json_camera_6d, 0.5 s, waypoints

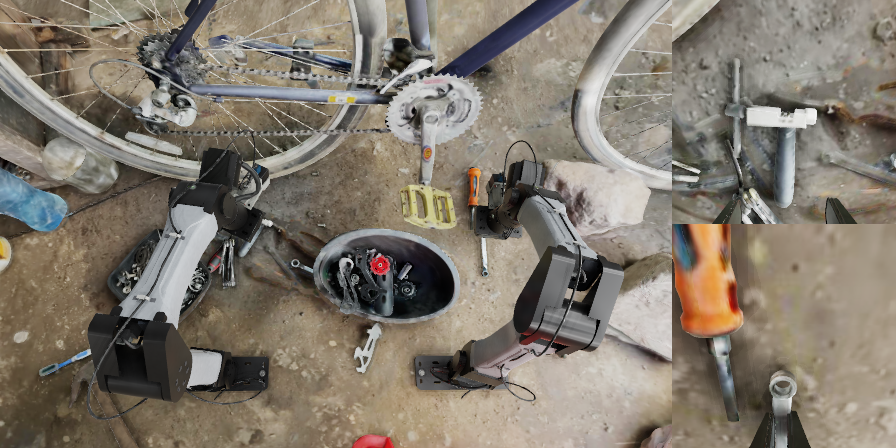R 362 13 940, 0 22 98, 99 10 -2, 9. L -194 -5 844, 8 13 99, 89 44 -13, 48. Camera 910, 1 -31 -95
{"right": {"position": [0.362, 0.013, 0.940], "rotation": [0.104, -0.971, 0.215, 0.995, 0.101, -0.023], "gripper": 0.009}, "left": {"position": [-0.194, -0.005, 0.844], "rotation": [0.456, -0.886, 0.079, 0.886, 0.444, -0.134], "gripper": 0.048}}

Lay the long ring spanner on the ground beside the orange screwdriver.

{"right": {"position": [0.364, 0.007, 0.936], "rotation": [0.113, -0.975, 0.189, 0.994, 0.110, -0.023], "gripper": 0.000}, "left": {"position": [-0.194, 0.001, 0.857], "rotation": [0.448, -0.888, 0.097, 0.890, 0.434, -0.138], "gripper": 0.048}}
